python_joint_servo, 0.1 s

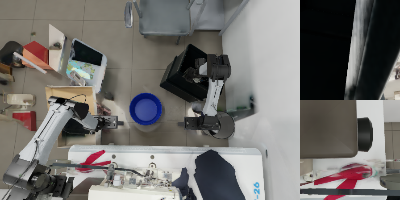R joints -13 76 98 -83 -5 -11, 272 -361 1032, 48 -2 -88, -2 -100 2, 92. L joints 178 148 62 7 -25 109, -370 255 522, -20 -41 -89, 94 -33 -6, 16. Camera 18 -6 1705, -16 0 -99, -2 100 0
right.servo_j([-0.233, 1.330, 1.706, -1.456, -0.087, -0.200])
right.gripper.move(0.092)
left.servo_j([3.102, 2.577, 1.083, 0.127, -0.429, 1.907])
left.gripper.move(0.016)

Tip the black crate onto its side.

left.servo_j([3.101, 2.543, 1.153, -0.009, -0.509, 1.990])
left.gripper.move(0.000)
